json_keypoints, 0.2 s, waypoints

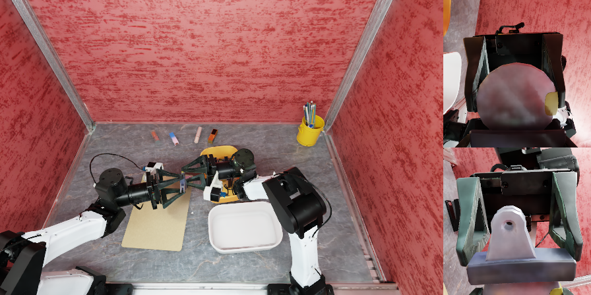R 302 44 222, -20 98 6, 25 -1 97, 50. L 263 62 231, 27 -96 -5, 21 1 98, 58. Camera -128 -62 888, 63 0 -77, 0 -100 0
{"right": {"points": [325.9, -73.1, 215.0, 293.7, 44.7, 188.3, 310.9, 44.0, 256.1]}, "left": {"points": [230.7, 177.5, 237.0, 271.2, 62.4, 269.1, 255.1, 61.9, 192.8]}}

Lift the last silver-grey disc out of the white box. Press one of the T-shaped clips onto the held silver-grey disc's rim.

{"right": {"points": [321.4, -71.5, 216.3, 288.5, 45.6, 191.7, 303.2, 45.5, 253.4]}, "left": {"points": [231.8, 177.6, 233.9, 271.0, 63.3, 246.1, 262.9, 62.8, 209.6]}}
